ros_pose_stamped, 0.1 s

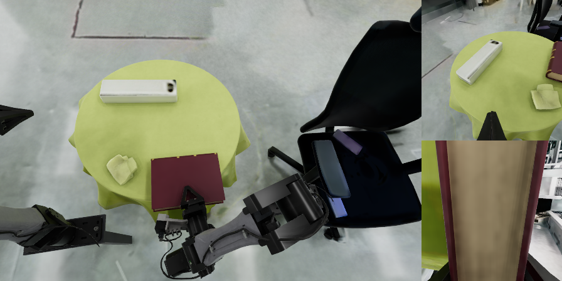R 55 -11 27, 91 16 -39, 39 4 92, 60. L 271 368 223, 47 -77 -43, -87 -49 -9, 0. Camera -87 1 719, 42 -15 -90, -15 -98 9
right_pose: {position: {x: 0.0550, y: -0.0113, z: 0.0272}, orientation: {x: 0.545, y: 0.630, z: 0.428, w: 0.351}}
right_gripper: {position: 0.0603}
left_pose: {position: {x: 0.2706, y: 0.3684, z: 0.2230}, orientation: {x: 0.717, y: -0.447, z: 0.479, w: 0.238}}
left_gripper: {position: 0.0000}

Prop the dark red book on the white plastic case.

right_pose: {position: {x: 0.0510, y: 0.0013, z: 0.0628}, orientation: {x: 0.552, y: 0.635, z: 0.435, w: 0.321}}
right_gripper: {position: 0.0276}
